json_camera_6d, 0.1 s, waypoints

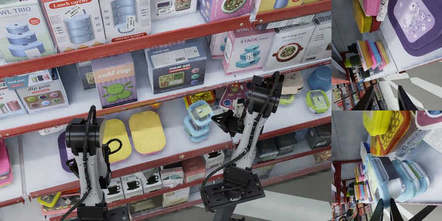R 194 34 1629, -69 -18 70, 48 61 63, 12. L -344 203 1510, -74 -7 67, 46 68 58, 35. Camera 1562, 0 -52 -85
{"right": {"position": [0.194, 0.034, 1.629], "rotation": [0.538, -0.775, 0.332, 0.480, 0.605, 0.635], "gripper": 0.012}, "left": {"position": [-0.344, 0.203, 1.510], "rotation": [0.498, -0.732, 0.465, 0.458, 0.678, 0.575], "gripper": 0.035}}

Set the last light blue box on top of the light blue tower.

{"right": {"position": [0.180, 0.047, 1.625], "rotation": [0.523, -0.738, 0.426, 0.407, 0.656, 0.636], "gripper": 0.000}, "left": {"position": [-0.344, 0.202, 1.511], "rotation": [0.509, -0.726, 0.462, 0.456, 0.683, 0.571], "gripper": 0.036}}
